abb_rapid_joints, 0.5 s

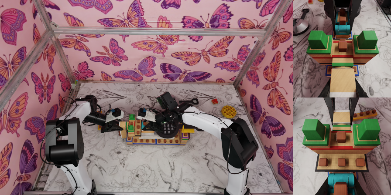R joints 38 112 84 -28 -34 -40, 319 72 128, 0 73 -68, 100 0 1, 31. L joints 5 105 73 -64 56 99, 320 191 126, 1 -83 -56, -100 0 -2, 31. Camera -116 71 879, 64 -1 -77, 0 -100 1
T_ROB_R: MoveAbsJ [37.9,112.2,84.3,-28.1,-34.0,-40.4], vmax, fine, tool0;
T_ROB_R: g_MoveTo 31.1;
T_ROB_L: MoveAbsJ [4.7,105.4,72.7,-64.2,55.6,98.8], vmax, fine, tool0;
T_ROB_L: g_MoveTo 31.2;

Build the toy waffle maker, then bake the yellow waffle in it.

T_ROB_R: MoveAbsJ [38.4,112.3,84.3,-27.3,-34.2,-40.4], vmax, fine, tool0;
T_ROB_R: g_MoveTo 48.9;
T_ROB_L: MoveAbsJ [5.1,105.4,72.7,-64.5,55.3,99.1], vmax, fine, tool0;
T_ROB_L: g_MoveTo 16.3;
